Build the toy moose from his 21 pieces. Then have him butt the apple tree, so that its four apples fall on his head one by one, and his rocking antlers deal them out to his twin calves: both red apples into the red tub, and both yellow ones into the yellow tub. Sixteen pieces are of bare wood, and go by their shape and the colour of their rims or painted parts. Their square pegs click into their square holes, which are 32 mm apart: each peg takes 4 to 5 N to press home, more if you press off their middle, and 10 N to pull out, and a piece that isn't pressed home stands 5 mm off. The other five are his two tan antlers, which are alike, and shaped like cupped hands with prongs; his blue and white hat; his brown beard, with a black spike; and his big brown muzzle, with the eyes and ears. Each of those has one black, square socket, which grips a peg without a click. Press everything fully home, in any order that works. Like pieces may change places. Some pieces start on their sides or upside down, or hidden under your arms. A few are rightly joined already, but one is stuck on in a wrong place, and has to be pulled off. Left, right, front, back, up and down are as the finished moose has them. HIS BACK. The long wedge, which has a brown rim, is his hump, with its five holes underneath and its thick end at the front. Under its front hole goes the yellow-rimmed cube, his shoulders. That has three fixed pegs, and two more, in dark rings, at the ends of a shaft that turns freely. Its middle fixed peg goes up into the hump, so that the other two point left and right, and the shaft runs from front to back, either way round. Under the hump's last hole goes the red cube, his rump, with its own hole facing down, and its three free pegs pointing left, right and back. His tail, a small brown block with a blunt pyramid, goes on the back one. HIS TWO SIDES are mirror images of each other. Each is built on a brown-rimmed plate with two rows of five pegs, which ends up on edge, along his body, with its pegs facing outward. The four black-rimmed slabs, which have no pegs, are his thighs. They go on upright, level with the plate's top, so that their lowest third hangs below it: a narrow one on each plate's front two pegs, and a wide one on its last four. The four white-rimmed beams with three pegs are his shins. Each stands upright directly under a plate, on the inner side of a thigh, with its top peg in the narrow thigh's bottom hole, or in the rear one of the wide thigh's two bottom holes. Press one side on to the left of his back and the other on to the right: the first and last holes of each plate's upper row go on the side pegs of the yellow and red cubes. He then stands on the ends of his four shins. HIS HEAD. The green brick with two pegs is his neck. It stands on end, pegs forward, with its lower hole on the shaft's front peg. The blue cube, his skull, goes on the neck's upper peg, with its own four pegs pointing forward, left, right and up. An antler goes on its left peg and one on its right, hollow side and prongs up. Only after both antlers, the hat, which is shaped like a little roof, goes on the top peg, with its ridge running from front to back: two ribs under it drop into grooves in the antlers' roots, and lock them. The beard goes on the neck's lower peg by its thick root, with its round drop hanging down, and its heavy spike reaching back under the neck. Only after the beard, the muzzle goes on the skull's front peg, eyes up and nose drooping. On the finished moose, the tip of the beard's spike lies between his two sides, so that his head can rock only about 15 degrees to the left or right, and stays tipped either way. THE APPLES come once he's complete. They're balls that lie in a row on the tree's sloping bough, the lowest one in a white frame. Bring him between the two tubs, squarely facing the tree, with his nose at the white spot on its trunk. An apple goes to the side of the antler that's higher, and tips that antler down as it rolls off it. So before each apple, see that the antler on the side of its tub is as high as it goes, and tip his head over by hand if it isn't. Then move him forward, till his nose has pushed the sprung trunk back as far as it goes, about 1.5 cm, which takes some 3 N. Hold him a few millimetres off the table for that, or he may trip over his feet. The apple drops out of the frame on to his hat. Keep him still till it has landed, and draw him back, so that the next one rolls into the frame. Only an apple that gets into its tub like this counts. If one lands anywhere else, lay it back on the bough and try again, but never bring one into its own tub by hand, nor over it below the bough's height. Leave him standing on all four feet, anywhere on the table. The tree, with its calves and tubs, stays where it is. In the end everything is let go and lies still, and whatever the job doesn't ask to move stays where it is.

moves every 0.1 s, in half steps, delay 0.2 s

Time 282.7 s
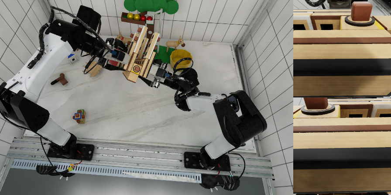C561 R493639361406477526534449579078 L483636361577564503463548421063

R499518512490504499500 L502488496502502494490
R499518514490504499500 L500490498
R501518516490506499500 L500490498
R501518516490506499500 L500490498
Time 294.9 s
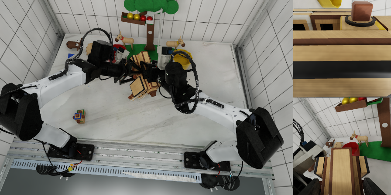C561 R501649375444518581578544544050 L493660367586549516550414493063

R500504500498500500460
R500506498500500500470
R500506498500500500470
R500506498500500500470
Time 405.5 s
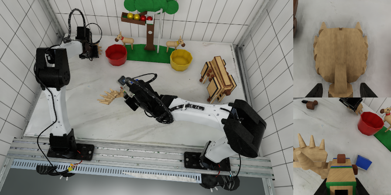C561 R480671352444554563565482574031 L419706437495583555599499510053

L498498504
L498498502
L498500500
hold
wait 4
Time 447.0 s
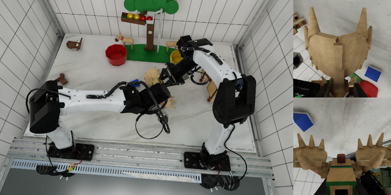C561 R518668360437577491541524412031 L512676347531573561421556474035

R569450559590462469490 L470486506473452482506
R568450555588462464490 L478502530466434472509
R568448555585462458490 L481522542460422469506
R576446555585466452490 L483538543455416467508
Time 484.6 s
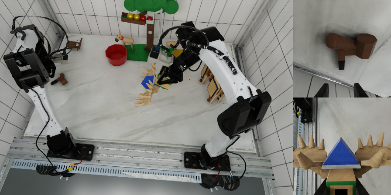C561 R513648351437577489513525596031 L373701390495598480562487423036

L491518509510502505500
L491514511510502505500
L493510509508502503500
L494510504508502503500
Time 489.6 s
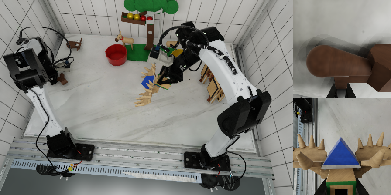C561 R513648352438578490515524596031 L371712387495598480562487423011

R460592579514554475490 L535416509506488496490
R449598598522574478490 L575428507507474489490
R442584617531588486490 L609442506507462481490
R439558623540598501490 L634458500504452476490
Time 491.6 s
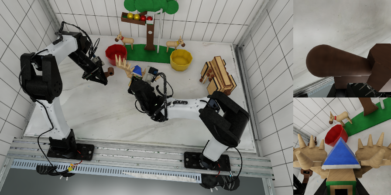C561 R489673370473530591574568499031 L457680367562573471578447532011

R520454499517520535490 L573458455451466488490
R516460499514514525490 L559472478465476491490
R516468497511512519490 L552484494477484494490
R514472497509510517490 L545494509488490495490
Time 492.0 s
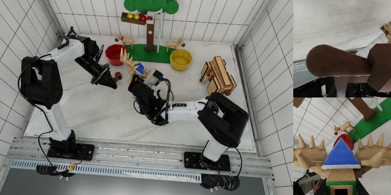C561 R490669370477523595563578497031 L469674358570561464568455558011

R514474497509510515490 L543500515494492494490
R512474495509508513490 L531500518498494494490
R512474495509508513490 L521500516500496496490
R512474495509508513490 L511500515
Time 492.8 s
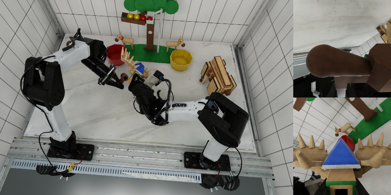C561 R490669370478522595562579496031 L474674358572560465566457562011

R508474499509506511490 L509502511
R506476500507504508490 L509502511
R504482500504502506490 L509502511
R502486498 L509502511
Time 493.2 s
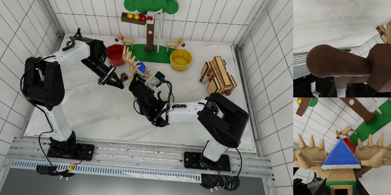C561 R491668370480519596559581497031 L474674359572560465566457562011

R502488498 L509502509
R502488498 L507502510
R502488498 L504502506
R502490498 L504502504
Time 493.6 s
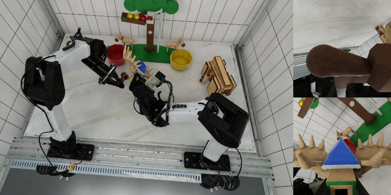C561 R491667370480518596559581497031 L475674359573560465565456561011

R500490498 L504502502
R500490498 L504502502
R500490498 L504502502
R500490500 L502502502
R500490500 L502502502
R500490500 L502502502
R500490500 L502502502
R500490500 L502502502
R500490500 L502502502
R500492500
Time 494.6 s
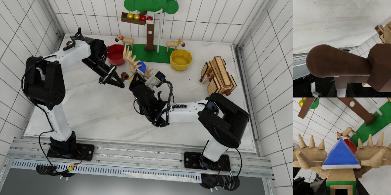C561 R491667370480518596558581497031 L475674360573559465565456562011

R500494500
hold
hold
hold
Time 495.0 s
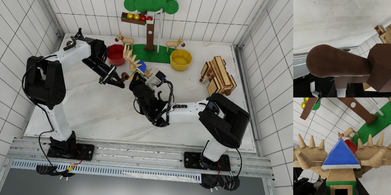C561 R491666370480517596558582498031 L475674360573559465565456562011

hold
L510500501494496502490
L516498501490494505490
L518498501488492505490
L518498503492496505490
L516502505494498502490
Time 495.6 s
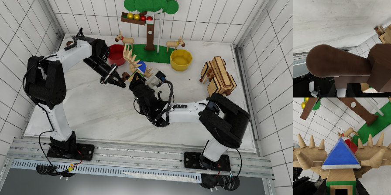C561 R491666370480517596558582498031 L477674360573559464565459564011

L514504505
L512506503498502502490
L510504503
L508502501
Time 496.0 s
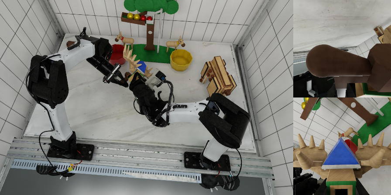C561 R491666370480517596557582498031 L479674361572559464565460565011

hold
hold
hold
hold
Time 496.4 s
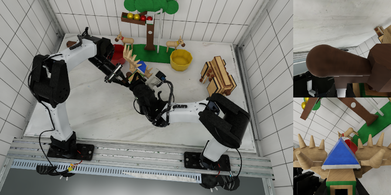C561 R491666370480517596557582498031 L481674361572559463565460564011

hold
hold
hold
hold
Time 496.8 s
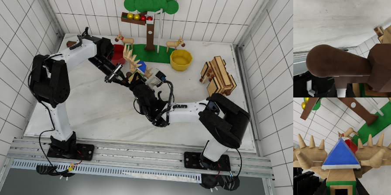C561 R491666370480517596557582498031 L481674361572559463565460564011

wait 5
L498500496
L498500494
L499500492
L501500490
L501496490500502500490
L499494490
L499492490
L499490486502502498490
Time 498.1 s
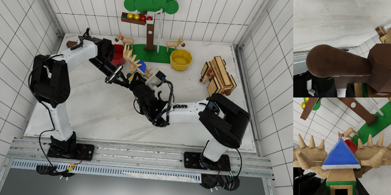C561 R491666370480517596557582498031 L481675360572559462566461564011

L499490488
L499488490
L500484496
L500480498506500498490
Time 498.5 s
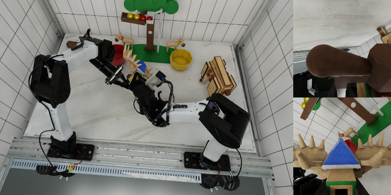C561 R491666370480517596557582498031 L481676359571559461566462565011

R500504498 L500478500508500495490
R500508498498498498490 L500474502510500495490
R500512498498498496490 L502470504510500493490
R500516496496498494490 L502466506512500493490
R500522494495498492490 L505466508511500491490
R500530494493496490490 L507462508513500489490
R500524494495498492490 L505466508511500491490
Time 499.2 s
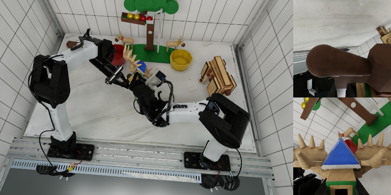C561 R491666369480517596558582497031 L481675359572559462566461564011

R500516496496498494490 L502472506510500493490
R500506498498498498490 L500476504508500495490
R500500500500500500490 L500480502506500496490
R500494502500500502490 L498484500504500498490
R500496502 L498484500
R498496500 L498484500
L498484500
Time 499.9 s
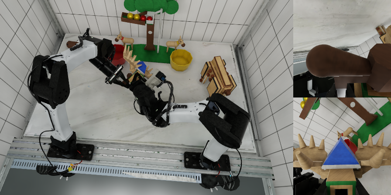C561 R491666369480517596558582497031 L481675359572559462566460564011

L498484500
L498484500
L500484500
L500486500
L500490502
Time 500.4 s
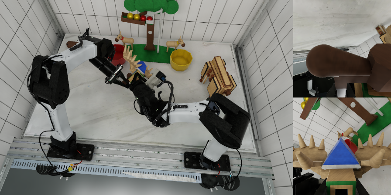C561 R491666369480517596558582497031 L481674359572559463566460564011

L500490502
L500490502
L500492502
L500492502
L502490502
L502492502
L500492502
L500490504
L500492504
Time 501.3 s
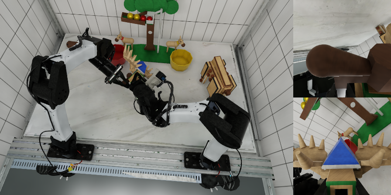C561 R491666369480517596557582497031 L481673359572559463566460564011

L500492502
L500492502
L500492502
R500514498498498494490 L503484508508500493490
R500528494495496490490 L505476512509500491490
R499540492491496485490 L509470513513500487490
R499554488489494481490 L511464515515500485490
R501552490489494481490 L511468515513500485490
R501552490489494481490 L511468515513500485490
R501552490489494481490 L511468515513500485490
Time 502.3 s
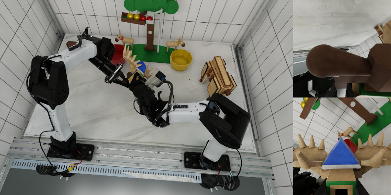C561 R491666369480518596558582497031 L481673359572559463566459563011

R501552490489494481490 L511468515513500485490
R502542494491496485490 L510472505509502487490
R504532496493498488490 L510476495505502490490
R504532498493498488490 L510484497516506493490
R504532498493498488490 L512490499526508496490
R504534498493498488490 L510494501532508498490
R504538496493498486490 L510498499534510498490
R504540496491498487490 L510500499532510498490
R506542496491498485490 L512502499532510496490
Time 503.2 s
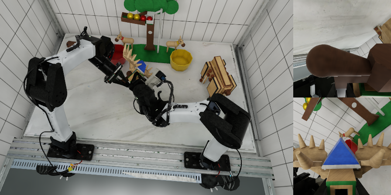C561 R491665369480516597556583498031 L481672360570564468568454558011

R506538498493498486490 L509502489524510496490
R504532498493500488490 L509500481518510497490
R506522504495502492490 L511496465506508496490
R509514507498502496490 L516494451496508494490
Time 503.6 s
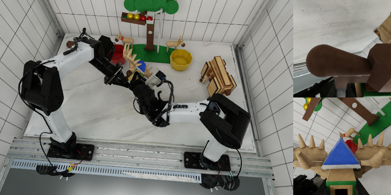C561 R491665369479516597556583498031 L481673360568568474570449551011

R511518511498504494490 L524484438487512491490
R513522515496504494490 L531476428481516485490
R511524515493506492490 L534474421481516485490
R511524517493506490490 L536472415481518485490
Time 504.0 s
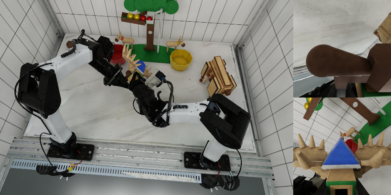C561 R490665369479516596556583499031 L480673360568569477570448550011

R513526519493504492490 L534468413479522484490
R515526519494500494490 L531464409476528480490
R515530519496502494490 L533462407470526476490
R515532517500502496490 L533458407464524475490
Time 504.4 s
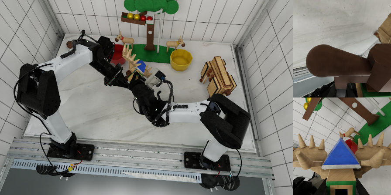C561 R491664369480517596557582498031 L481674360568570478570448549011

R513532517500504494490 L535460409462518479490
R513532517500506494490 L535460409462518479490
R513534517497506492490 L535462409462518479490
R513534517498506494490 L535462409464518479490
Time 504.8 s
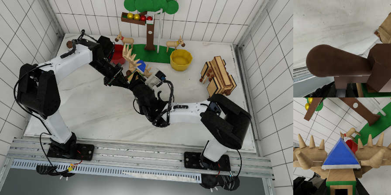C561 R491664369479516597556583499031 L480673360568570478570448548011

R513534517498504494490 L535462409464518479490
R513534517498504494490 L535462409464518479490
R513534517498504494490 L535462409464518479490
R513534517496504494490 L535462409464518479490
R513534517496504494490 L535462409464518479490
R513534517496506494490 L535462409464518479490
R513534517498506494490 L535462409464518479490
R513534517498506494490 L535462409464518479490
R513534517496504494490 L535462409464518479490
R513534517496504494490 L535462409464518479490
R500500500500500500490 L500500500500500500490
hold
L504498496
R502502504 L504498494
L504498494
R500500500 L504498494
L504498494
L504498494
L504498494
L504498496
L504498496
L504498496
L504498496
L504498496
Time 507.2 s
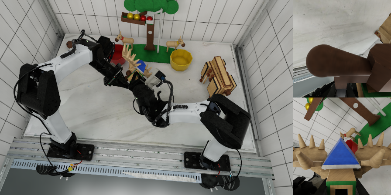C561 R491664369480516597557582499031 L480673359568570477570448549011

L504498496
L504498496
L504498496
L504498496
L504498496
L502498498
L502498498
hold
L500500500
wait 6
L498502504
L495504510496500498490
L493506515
R500504498 L493508517494498498490
R500508498 L497510512482496495490
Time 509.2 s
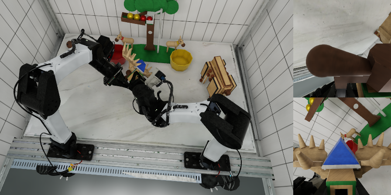C561 R490663369480515597556583499031 L480672360567570477570448548011

R500508498 L497508510469494492490
R502508498 L499508508463492491490
R500508498 L498510504463492493490
R500508498 L496514504474492496490
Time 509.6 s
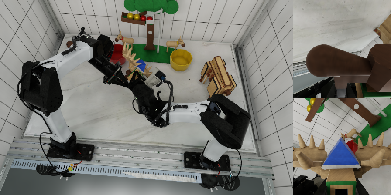C561 R491663369481515597556583498031 L481671360571564469568451555011

R498506498 L492516505482494499490
R498506498 L492518505488496501490
R498506498 L492518505488496503490
R498506498 L492518507488496503490
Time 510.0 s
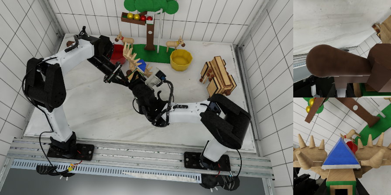C561 R491663369481515597556583498031 L481671360573560467566452558011

R498506498 L492518507490496503490
R498506498 L492518505490496503490
R498506498 L492518505490496503490
R498506498 L492518505490496503490
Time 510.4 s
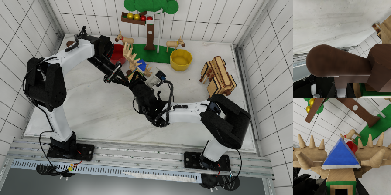C561 R491663369481515597556583498031 L481671360572560467566453558011

R498506498 L492518507490496503490
R498506498 L492518507490496503490
R500506498 L492518507490496503490
R500504498 L492518507492496503490
R500506498 L494518506492496503490
R500504498 L494518506492496505490
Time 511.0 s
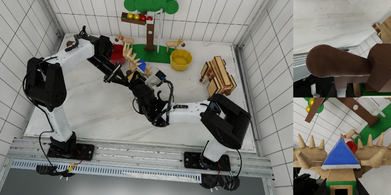C561 R491663369481515597556583498031 L481671360573560466566453559011

R500504498 L494518506494496504490
R500504498 L494518506494496504490
R500504498 L494518506494496504490
R500504498 L494518506494496504490
R500504498 L492518507494496504490
L494518506494496504490
L494516504496496504490
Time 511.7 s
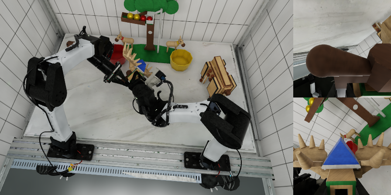C561 R491664369481515597556583498031 L481671360573559465566454560011

L494514504
L494512504
L494512504
L494514504
L494514504
L496512504
L494514504
L494512504
L494512504
L494514504
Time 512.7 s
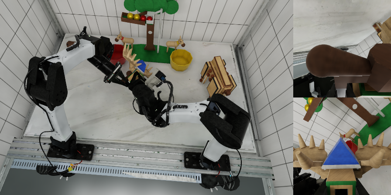C561 R491664369480516597557582498031 L481671360573559465565455561011

L497508508498496504490
L497504512496494502490
L497502512496494502490
L497508510494494502490
L497514508494496504490
L497514508496496504490
L497514508496496504490
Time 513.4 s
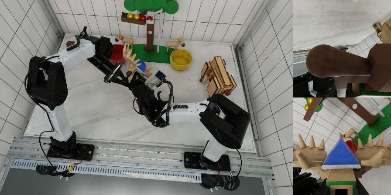C561 R491664369480516597557582498031 L481671359573557464565457563011

R498494500 L495512508
R500496500 L495512508
R500494500 L495512508
R500494500 L495512508
R498496500 L495512508
R498494500 L495512508
R500494500 L495512508
